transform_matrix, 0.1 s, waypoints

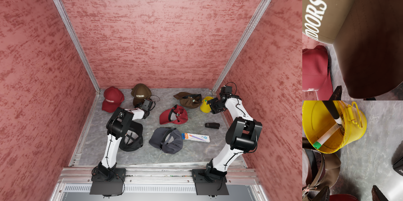R 427 -389 151, 42 7 -90, -83 -37 -42, 52. L 505 166 46, 73 40 -56, -31 -54 -78, 26. Camera -117 60 890, 63 -1 -77, 1 -100 1
right matrix: 0.367 -0.828 0.424 0.427 -0.925 -0.374 0.070 -0.389 0.101 -0.418 -0.903 0.151; gripper: 0.052
left matrix: 0.613 -0.311 0.726 0.505 -0.744 -0.537 0.398 0.166 0.266 -0.784 -0.561 0.046; gripper: 0.026

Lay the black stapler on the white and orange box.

right matrix: 0.206 -0.943 0.260 0.376 -0.978 -0.206 0.027 -0.405 0.028 -0.260 -0.965 0.120; gripper: 0.053
left matrix: 0.645 -0.339 0.685 0.508 -0.736 -0.517 0.438 0.177 0.205 -0.786 -0.583 0.045; gripper: 0.035
